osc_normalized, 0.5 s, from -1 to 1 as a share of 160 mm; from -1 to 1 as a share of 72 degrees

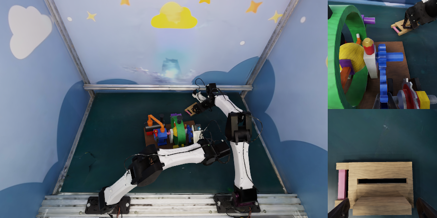R 579 -200 37, 40 30 -86, 61 -79 0, 87. L 282 -110 132, 82 13 -56, 17 -99 1, 8. Camera -132 60 879, 64 -2 -77, -1 -100 2

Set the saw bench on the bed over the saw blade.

[0.000, 0.000, 0.000, 0.000, 0.000, 0.000, -0.84, 0.037, 0.004, -0.072, 0.000, 0.000, 0.000, 1.00]
